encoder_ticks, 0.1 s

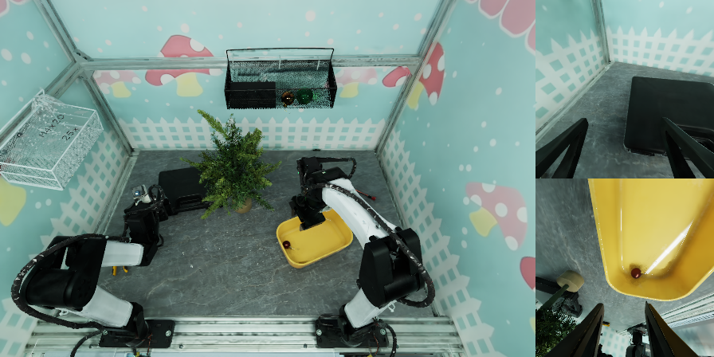R joints 19 92 77 -65 -13 83, 293 -166 139, 8 25 -96, -89 -42 -18, 49. L joints -3 90 22 51 -23 -6, 389 343 111, 91 33 -27, 34 -94 0, 91. Camera -124 -66 873, 63 0 -78, 0 -100 0
2260,3092,2921,1307,1904,2997,49,2009,3068,2294,2632,1784,1977,91

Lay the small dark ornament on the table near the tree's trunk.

2250,3066,2868,1309,1865,3017,48,2009,3068,2294,2632,1784,1977,91
